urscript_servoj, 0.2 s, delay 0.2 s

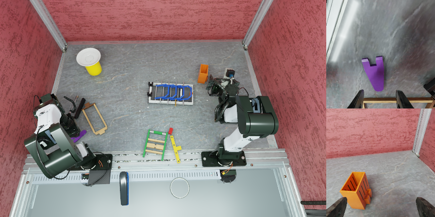R joints -2 88 14 65 2 5, 377 -326 125, 98 -8 -17, -9 -99 -7, 99. L joints 32 67 34 -56 2 -90, 139 386 45, 2 0 -100, 85 53 2, 43. Camera -195 -17 917, 46 -2 -89, -3 -100 0
servoj([-0.0407, 1.5438, 0.2502, 1.1353, 0.0333, 0.0853]) # right
rq_move(1) # right
servoj([0.5546, 1.1669, 0.6004, -0.9789, 0.0274, -1.5721]) # left
rq_move(143) # left

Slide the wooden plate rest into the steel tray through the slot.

servoj([0.4101, 1.2072, 0.6666, -1.0220, 0.0160, -1.3653]) # left
rq_move(142) # left
